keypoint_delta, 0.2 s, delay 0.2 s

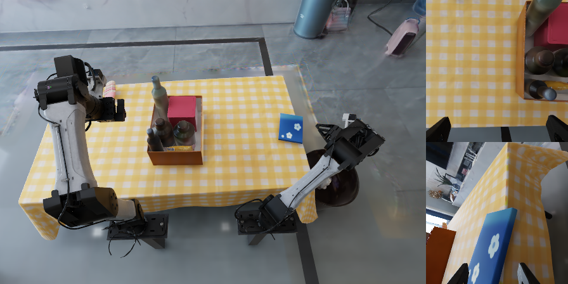R 449 839 579, -57 26 78, 53 84 10, 48. L -332 584 458, -3 89 45, 100 0 5, 95. Camera 893, -1 85 52, 100 1 0

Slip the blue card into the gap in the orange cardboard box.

R490538559490510487460515459
